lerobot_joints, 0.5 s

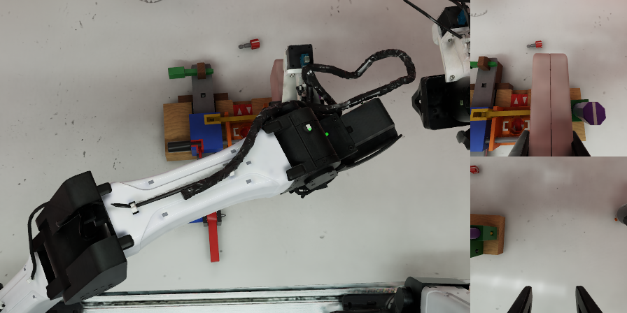R joints -4 74 71 -63 -5 -11, 291 -313 201, 41 5 -91, 13 -99 0, 40. L joints -67 129 119 -60 -40 -61, 300 -116 150, 69 3 -72, 4 -100 1, 31. Camera 0 0 854, 31 -5 -95, -3 -100 4
{"right_j1.pos": -3.8, "right_j2.pos": 73.9, "right_j3.pos": 70.6, "right_j4.pos": -63.4, "right_j5.pos": -4.7, "right_j6.pos": -10.9, "right_grip.pos": 44, "left_j1.pos": -66.8, "left_j2.pos": 128.9, "left_j3.pos": 118.7, "left_j4.pos": -60.0, "left_j5.pos": -40.1, "left_j6.pos": -61.5, "left_grip.pos": 34}

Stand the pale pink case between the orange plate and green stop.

{"right_j1.pos": -3.8, "right_j2.pos": 73.9, "right_j3.pos": 70.6, "right_j4.pos": -63.4, "right_j5.pos": -4.7, "right_j6.pos": -10.9, "right_grip.pos": 44, "left_j1.pos": -66.5, "left_j2.pos": 129.6, "left_j3.pos": 119.4, "left_j4.pos": -60.4, "left_j5.pos": -41.3, "left_j6.pos": -61.9, "left_grip.pos": 0}
